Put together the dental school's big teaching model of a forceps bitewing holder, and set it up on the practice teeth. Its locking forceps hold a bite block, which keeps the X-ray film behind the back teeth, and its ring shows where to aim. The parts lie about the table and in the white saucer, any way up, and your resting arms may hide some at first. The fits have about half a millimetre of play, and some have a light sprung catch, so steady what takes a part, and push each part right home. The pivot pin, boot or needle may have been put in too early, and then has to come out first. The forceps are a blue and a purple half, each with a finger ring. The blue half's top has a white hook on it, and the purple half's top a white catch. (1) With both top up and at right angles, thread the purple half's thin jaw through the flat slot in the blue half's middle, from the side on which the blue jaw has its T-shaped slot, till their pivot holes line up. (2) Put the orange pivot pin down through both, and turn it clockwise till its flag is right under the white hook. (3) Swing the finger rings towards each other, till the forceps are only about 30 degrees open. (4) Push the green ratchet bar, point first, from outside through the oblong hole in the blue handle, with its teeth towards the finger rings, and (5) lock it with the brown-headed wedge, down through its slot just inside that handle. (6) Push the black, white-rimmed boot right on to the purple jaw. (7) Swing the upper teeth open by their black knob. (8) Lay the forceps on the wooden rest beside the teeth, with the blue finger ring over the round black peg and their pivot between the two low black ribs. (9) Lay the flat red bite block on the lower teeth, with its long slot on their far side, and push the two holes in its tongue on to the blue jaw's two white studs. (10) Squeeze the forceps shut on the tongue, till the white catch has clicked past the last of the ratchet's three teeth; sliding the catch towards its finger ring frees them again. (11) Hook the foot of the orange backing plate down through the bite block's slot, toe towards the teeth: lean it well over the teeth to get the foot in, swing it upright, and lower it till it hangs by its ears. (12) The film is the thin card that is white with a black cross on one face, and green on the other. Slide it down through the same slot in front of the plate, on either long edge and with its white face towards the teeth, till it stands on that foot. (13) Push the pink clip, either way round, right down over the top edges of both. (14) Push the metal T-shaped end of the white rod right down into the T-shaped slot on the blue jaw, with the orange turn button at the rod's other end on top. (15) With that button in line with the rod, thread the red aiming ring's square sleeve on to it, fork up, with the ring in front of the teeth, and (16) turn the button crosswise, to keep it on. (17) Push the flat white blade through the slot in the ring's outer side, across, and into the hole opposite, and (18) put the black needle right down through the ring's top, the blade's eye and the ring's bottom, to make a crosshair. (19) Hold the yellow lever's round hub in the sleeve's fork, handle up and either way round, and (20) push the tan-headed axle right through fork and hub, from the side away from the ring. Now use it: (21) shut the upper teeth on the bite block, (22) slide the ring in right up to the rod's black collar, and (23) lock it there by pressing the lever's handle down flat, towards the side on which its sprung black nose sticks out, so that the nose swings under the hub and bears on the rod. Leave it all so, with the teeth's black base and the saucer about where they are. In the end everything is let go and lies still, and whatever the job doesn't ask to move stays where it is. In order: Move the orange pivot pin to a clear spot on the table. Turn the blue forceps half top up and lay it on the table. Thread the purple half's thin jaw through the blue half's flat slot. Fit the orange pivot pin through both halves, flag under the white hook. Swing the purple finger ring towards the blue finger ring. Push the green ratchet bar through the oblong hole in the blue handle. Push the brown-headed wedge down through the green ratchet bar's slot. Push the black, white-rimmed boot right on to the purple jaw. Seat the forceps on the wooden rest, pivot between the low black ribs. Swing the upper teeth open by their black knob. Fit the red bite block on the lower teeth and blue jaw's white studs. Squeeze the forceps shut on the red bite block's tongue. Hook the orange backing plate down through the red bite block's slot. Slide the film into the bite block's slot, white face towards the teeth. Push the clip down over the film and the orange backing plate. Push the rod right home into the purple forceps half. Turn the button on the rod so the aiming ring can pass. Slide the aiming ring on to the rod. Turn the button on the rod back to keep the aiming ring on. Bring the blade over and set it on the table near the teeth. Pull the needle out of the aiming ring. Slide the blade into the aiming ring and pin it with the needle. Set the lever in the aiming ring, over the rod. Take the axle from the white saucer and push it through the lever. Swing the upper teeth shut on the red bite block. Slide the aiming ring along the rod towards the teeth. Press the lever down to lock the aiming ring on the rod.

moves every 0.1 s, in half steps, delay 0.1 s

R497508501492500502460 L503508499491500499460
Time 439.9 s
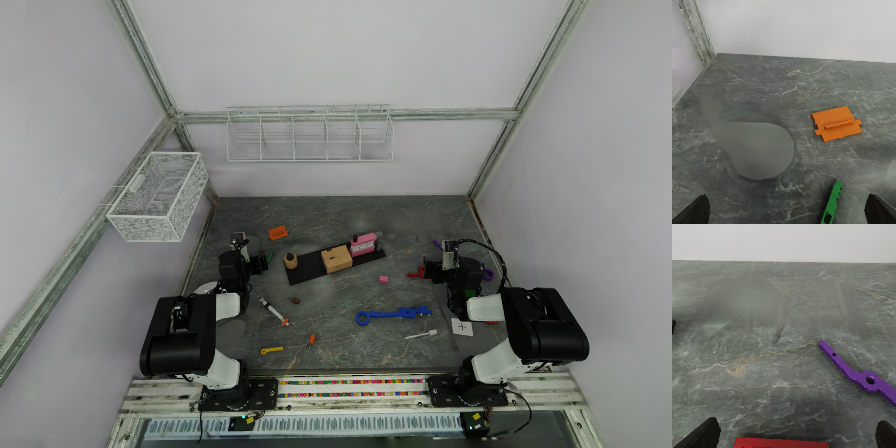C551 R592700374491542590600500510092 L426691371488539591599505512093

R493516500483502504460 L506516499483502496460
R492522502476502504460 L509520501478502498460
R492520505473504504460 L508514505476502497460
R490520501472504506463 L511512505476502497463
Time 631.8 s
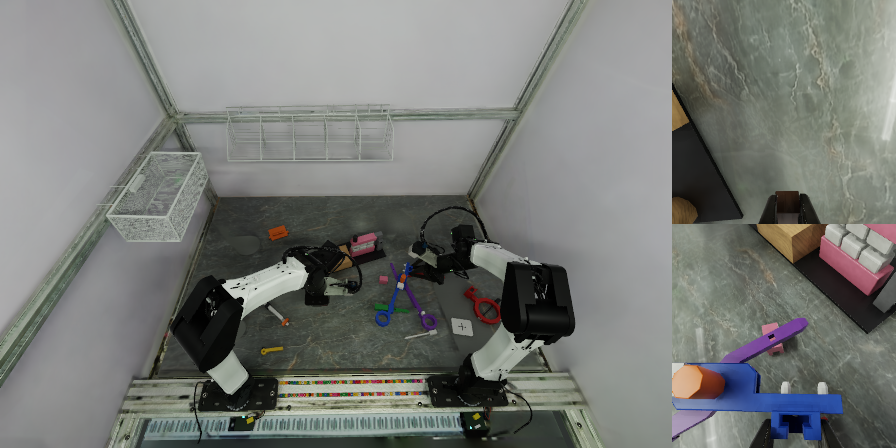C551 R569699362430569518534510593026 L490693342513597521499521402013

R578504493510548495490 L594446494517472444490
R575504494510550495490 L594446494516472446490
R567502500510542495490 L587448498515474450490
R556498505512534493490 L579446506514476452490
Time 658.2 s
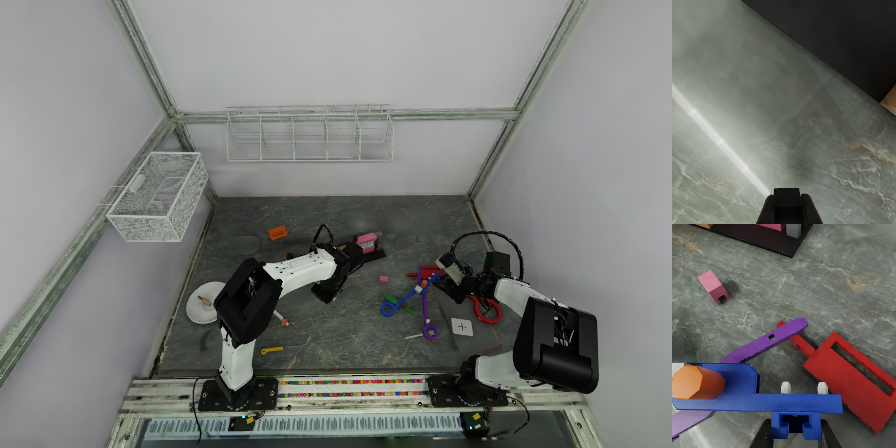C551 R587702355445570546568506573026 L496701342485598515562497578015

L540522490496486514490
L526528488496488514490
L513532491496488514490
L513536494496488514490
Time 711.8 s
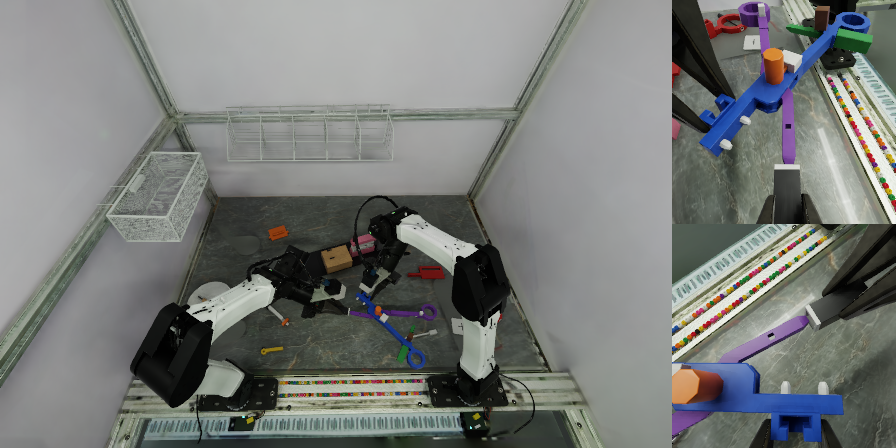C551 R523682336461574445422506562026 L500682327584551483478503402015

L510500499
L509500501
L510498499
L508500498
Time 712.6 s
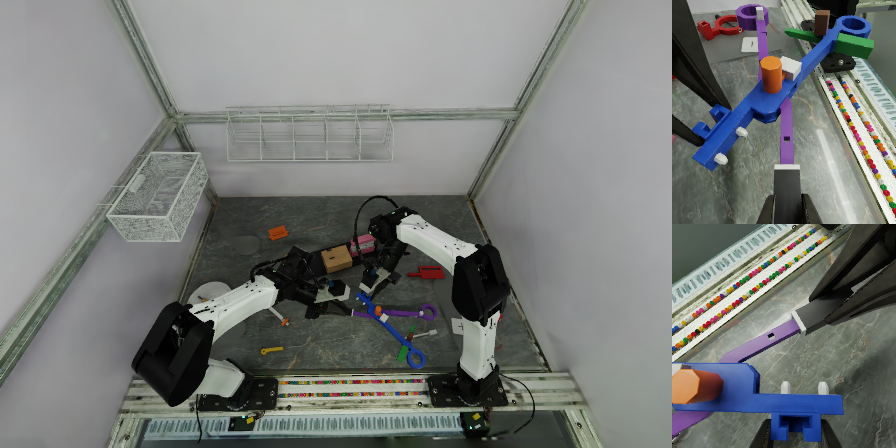C551 R523682336461574445422506562026 L502682326584551482478502402015

hold
L506500499
L510498499
L515496498501500498490
L512496500
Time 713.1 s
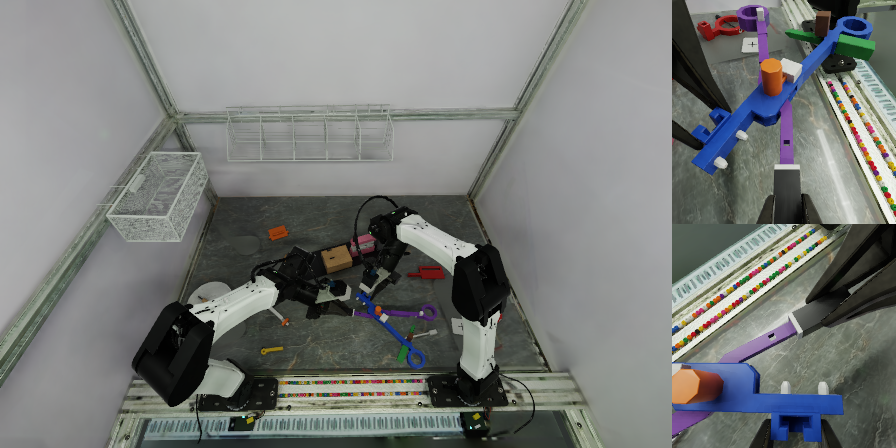C551 R523682336461574445422505562026 L503682326584552483478502402015

L513496499501502498490
L512496496
L512496496
L508496498
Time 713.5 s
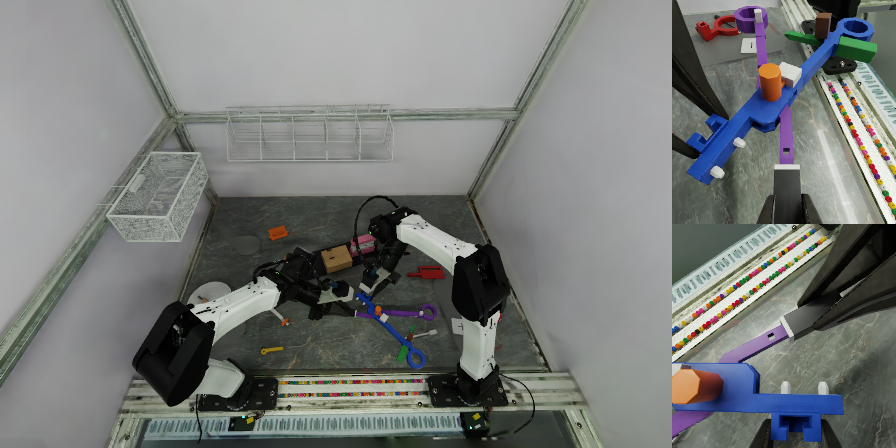C551 R523682336461574445422505562026 L505682326584552483478503402015

L504496500
L504496500
L504496500
L504496500
L503496499
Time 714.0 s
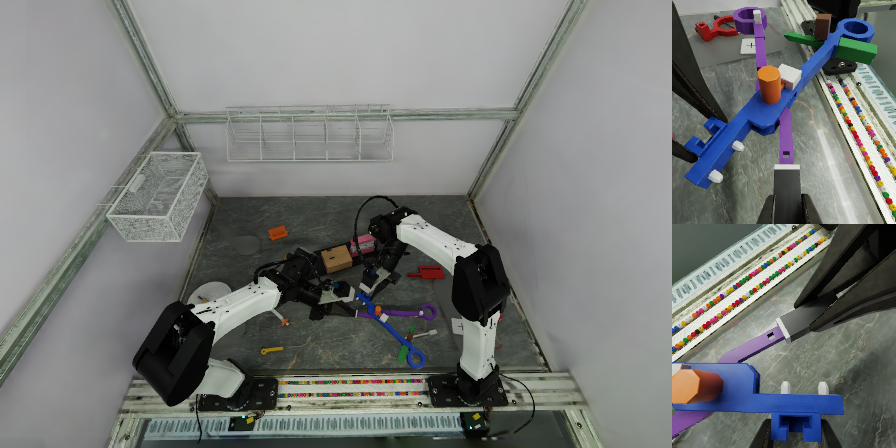C551 R523682336461574445422505562026 L505682325584552483478503402015

L503496499
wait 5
L500496500501502498516
L500498500501502498516
L500498500501502498513
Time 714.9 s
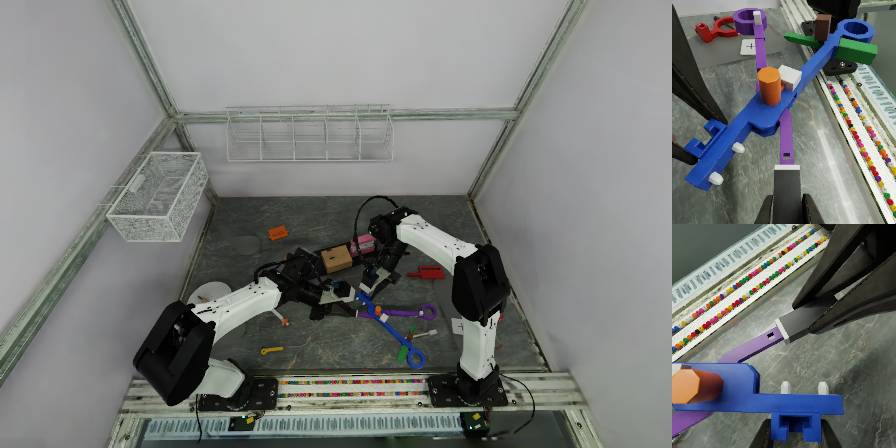C551 R523682336461574445422505562026 L505682326584552482478503403029

hold
hold
hold
L504492505499500490500
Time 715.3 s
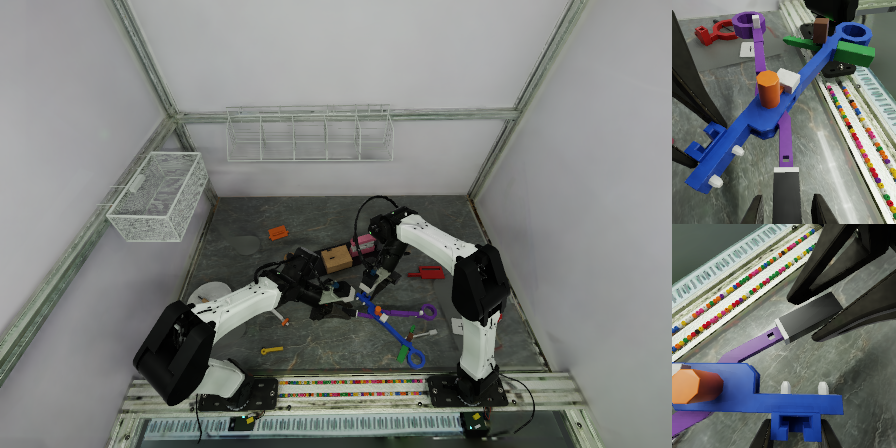C551 R523682336461574445422505562026 L505681325584551482477503403029

L507484507499500480500
L506488506498500477500
L498500503494498480500
L494506501491498480500
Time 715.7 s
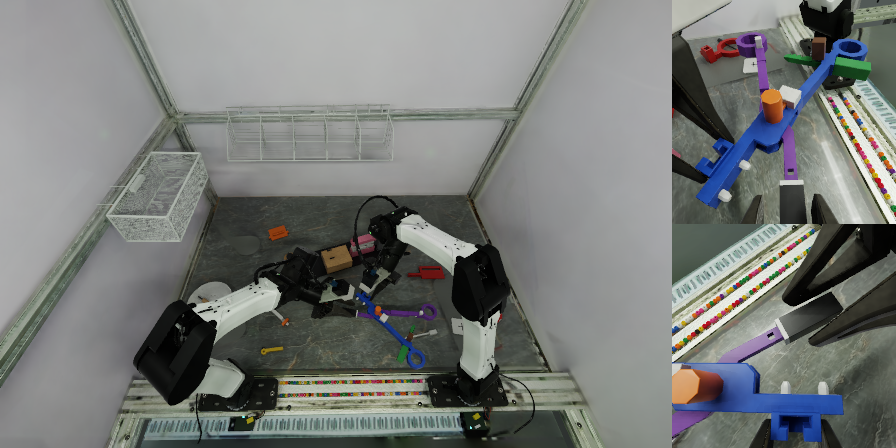C551 R523682336461574445422505562026 L507680326588543481476507403029

L497502501492498478500
L497500501492498478500
L497496501495498478500
L498492503496498476500
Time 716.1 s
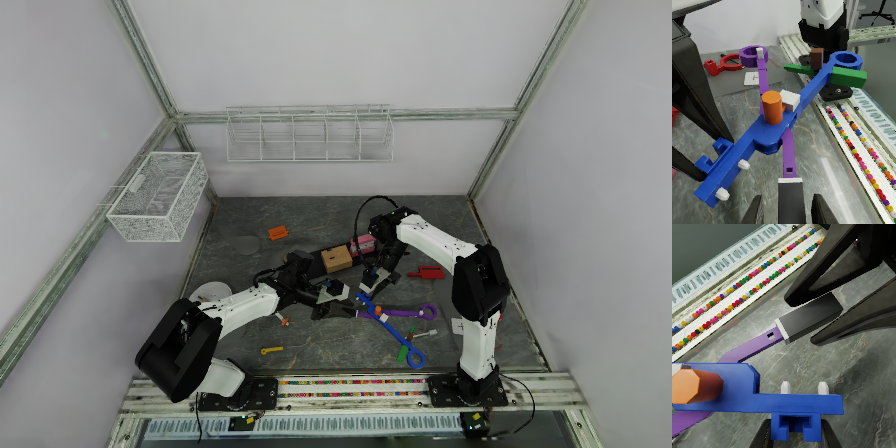C551 R523682336461574445422505562026 L506681326592533480477506403029

L500488504497498475500
L498494503496498481500
L496500502496498488500
L494508498494498494500
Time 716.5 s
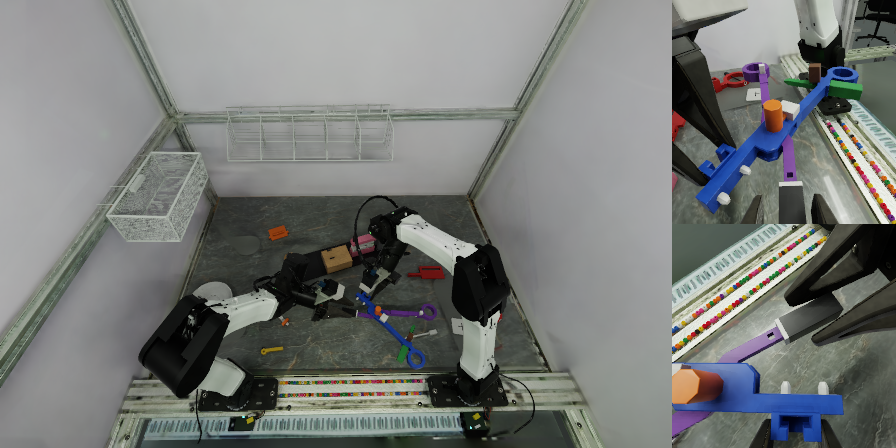C551 R523682336461574445422505562026 L507681326595523480478507403029

L492516497492496497500
L491518496491496499500
L491514499493496500500
L493510500494496501500
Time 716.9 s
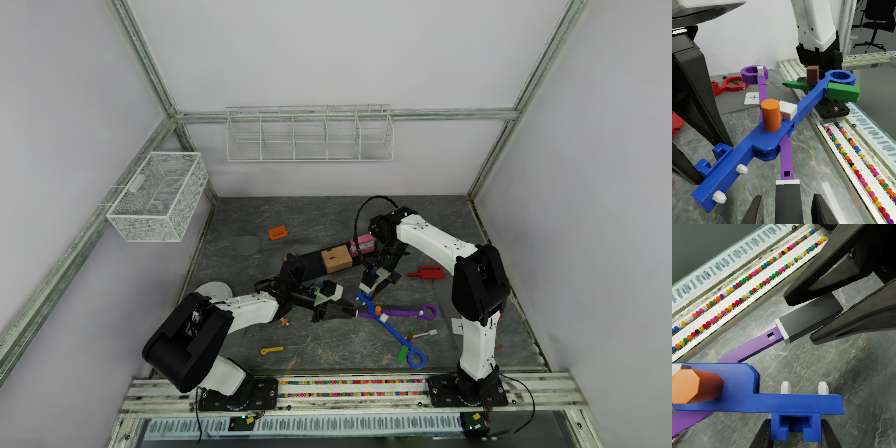C551 R523682336461574445422505562026 L506682326596521479478505403029

L493508500494496501500
L493510500494496501500
L493512500494496501500
L496510500
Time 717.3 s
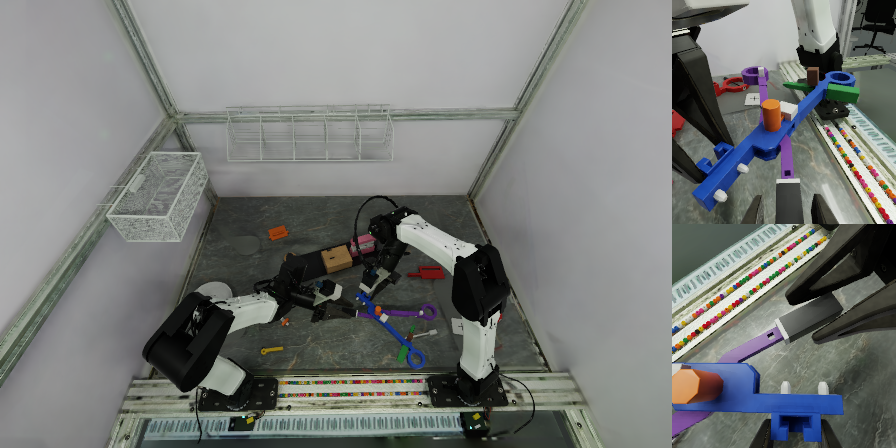C551 R523682336461574445422505562026 L506683326596520480478504402029

L497506501
hold
hold
hold
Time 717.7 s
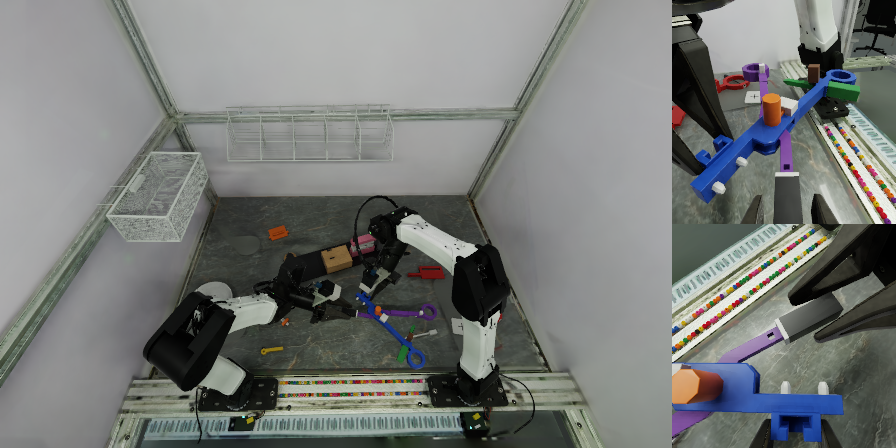C551 R523682336461574445422505562026 L505683326596520480479503402029

hold
L500502500501500503477
L500502500501500503477
L500500500501500503489
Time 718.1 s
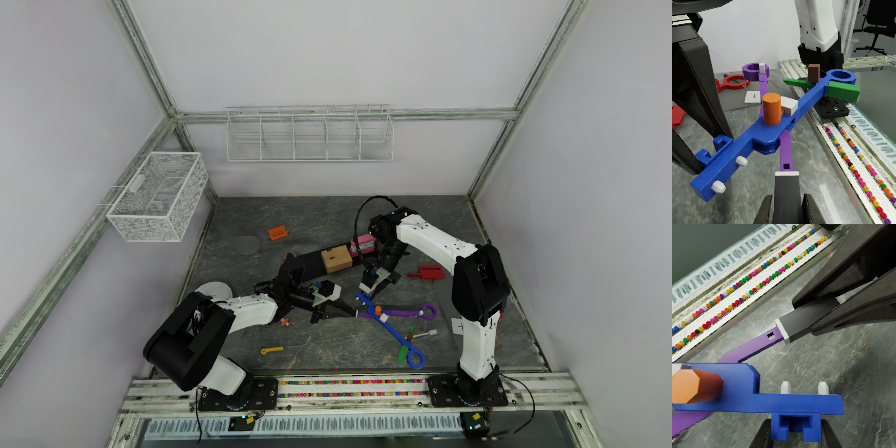C551 R523682336461574445422505562026 L505683325596521480479503402015

L502500501502500501493
L502498501500498500493
L501498503500498500493
hold
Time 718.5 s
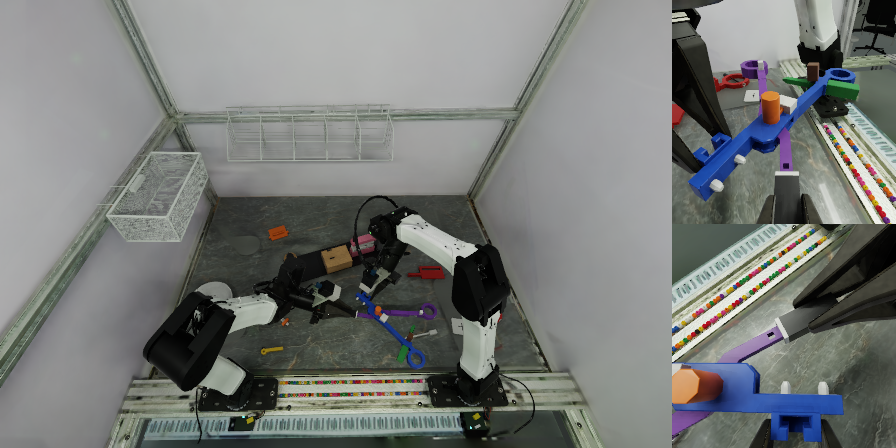C551 R523682336461574445422505562026 L505684325596521480479503402015

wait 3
L510496499501496498490
L517494499501494498490
L520492499502494497490
L519496496
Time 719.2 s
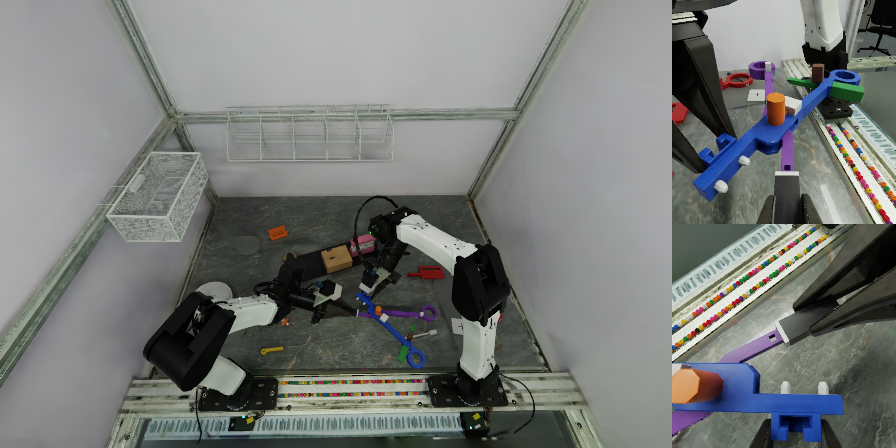C551 R524683336462574445422506562026 L506684326596521482481502402015

R496496500 L516496494502500497490
R494498501 L518498495
R493498503 L522498492
R491498503 L523498491
